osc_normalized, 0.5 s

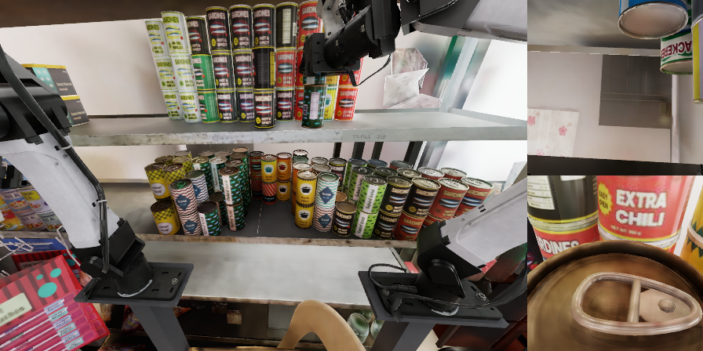R 261 -86 425, 93 30 -22, 31 -95 3, 53. L 110 578 219, 83 -4 -55, 2 100 -4, 92. Camera -245 -5 407, 89 8 -46, 7 -100 -3

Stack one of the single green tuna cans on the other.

[0.000, -0.001, -0.039, 0.001, -0.005, 0.000, 0.73, 0.000, 0.000, 0.000, 0.000, 0.000, 0.000, -1.00]
